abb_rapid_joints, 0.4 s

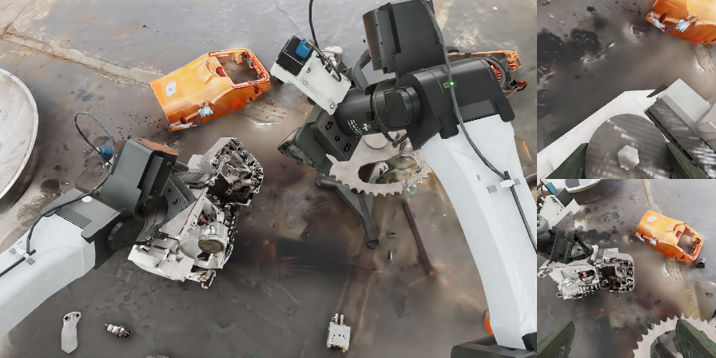R joints 20 113 126 -68 -30 -36, 417 -55 292, 30 63 -72, 91 -42 0, 91. L joints -25 92 65 -33 -11 -62, 373 158 119, 54 -3 -84, 53 -76 37, 66. Camera 63 -29 800, 47 3 -88, 5 -100 0
T_ROB_R: MoveAbsJ [19.6,112.9,125.9,-68.5,-29.8,-35.9], vmax, fine, tool0;
T_ROB_R: g_MoveTo 90.6;
T_ROB_L: MoveAbsJ [-24.5,91.5,64.9,-32.6,-11.4,-61.6], vmax, fine, tool0;
T_ROB_L: g_MoveTo 66.5;

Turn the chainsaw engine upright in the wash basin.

T_ROB_R: g_MoveTo 92.1;
T_ROB_L: MoveAbsJ [-9.8,94.9,70.4,-36.9,13.8,-53.3], vmax, fine, tool0;
T_ROB_L: g_MoveTo 25.3;
